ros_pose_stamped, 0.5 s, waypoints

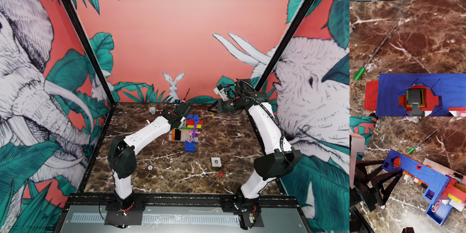R 377 -132 329, 32 71 -62, 42 -70 -58, 0. L 400 40 213, 68 -2 -73, -4 -100 -1, 61. Camera -129 56 874, 64 -1 -77, 1 -100 1
right_pose: {position: {x: 0.3768, y: -0.1323, z: 0.3291}, orientation: {x: -0.890, y: -0.142, z: -0.237, w: 0.364}}
right_gripper: {position: 0.0000}
left_pose: {position: {x: 0.4001, y: 0.0402, z: 0.2133}, orientation: {x: 0.930, y: -0.019, z: 0.368, w: 0.001}}
left_gripper: {position: 0.0607}

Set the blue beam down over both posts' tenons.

right_pose: {position: {x: 0.3768, y: -0.1323, z: 0.3291}, orientation: {x: -0.890, y: -0.142, z: -0.236, w: 0.363}}
left_pose: {position: {x: 0.4001, y: 0.0402, z: 0.2029}, orientation: {x: 0.927, y: -0.017, z: 0.375, w: 0.006}}
left_gripper: {position: 0.0473}
